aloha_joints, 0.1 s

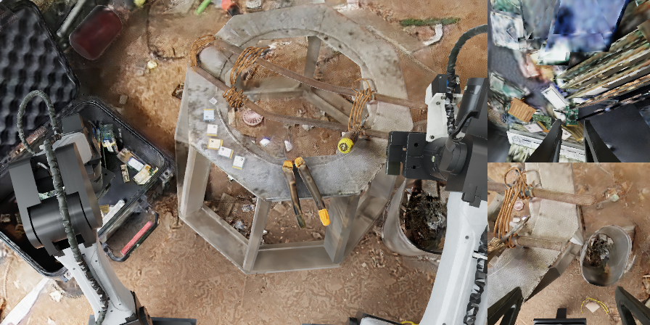R joints -14 77 99 -84 -7 -11, 276 -257 410, 48 0 -88, -2 -100 -1, 93. L joints 22 120 66 -40 -13 -43, 291 368 48, -15 18 -97, 89 -41 -21, 23. Camera -45 7 1096, 39 2 -92, 4 -100 0
[0.382, 2.094, 1.159, -0.703, -0.230, -0.750, 0.25, -0.240, 1.349, 1.733, -1.470, -0.118, -0.191, 1.00]

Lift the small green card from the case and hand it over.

[0.382, 2.104, 1.148, -0.682, -0.225, -0.750, 0.24, -0.240, 1.349, 1.733, -1.470, -0.118, -0.191, 1.00]
